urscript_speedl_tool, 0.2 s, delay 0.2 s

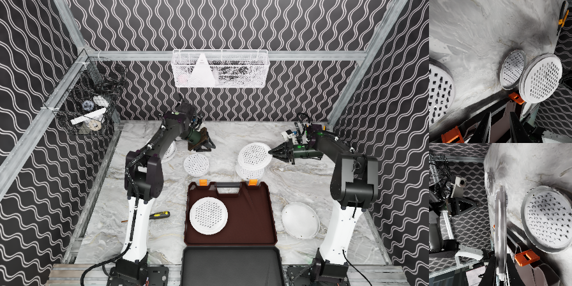R 243 747 561, -92 35 17, 34 94 -6, 12. L -14 743 589, 68 73 5, 73 -69 7, 25. Camera 879, 0 77 64, 100 0 0

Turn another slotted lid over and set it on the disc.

speedl(in_tool([0.000, 0.001, 0.001, 0.00, 0.00, -0.01]), a=5) # right
rq_move(255) # right
speedl(in_tool([0.000, 0.000, 0.000, 0.00, 0.00, 0.00]), a=5) # left
rq_move(189) # left
